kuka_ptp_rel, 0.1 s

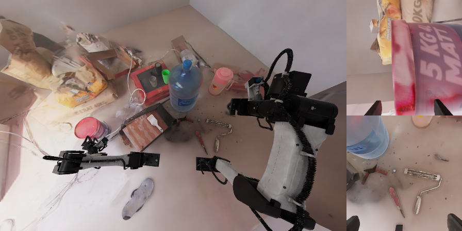R joints -12 77 98 -83 -7 -12, 279 -269 513, 48 2 -87, 3 -100 -1, 94. L joints 94 146 53 77 60 103, 112 677 178, 83 55 -14, -10 -10 -99, 60. Camera 49 15 936, 36 5 -93, 8 -100 -3

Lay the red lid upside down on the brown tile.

L: PTP_REL {A1 0.02, A2 -0.02, A3 0.00, A4 -0.10, A5 -0.07, A6 -0.04}
L: GRIP(58.5)
